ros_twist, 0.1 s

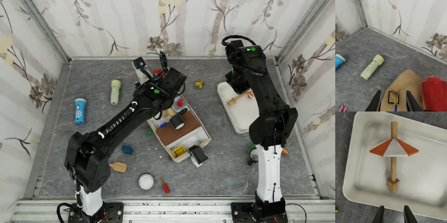R 477 -269 117, 11 -26 -96, -87 -49 4, 25. L 447 134 225, 74 47 -48, 53 -85 1, 35. Camera 2 36 858, 45 0 -89, 0 -100 0

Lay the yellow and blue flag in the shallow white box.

right_twist: {linear: {x: 0.000, y: 0.000, z: 0.000}, angular: {x: 0.00, y: 0.00, z: 0.00}}
right_gripper: {position: 0.027}
left_twist: {linear: {x: 0.025, y: 0.016, z: -0.015}, angular: {x: 0.00, y: 0.00, z: 0.00}}
left_gripper: {position: 0.035}
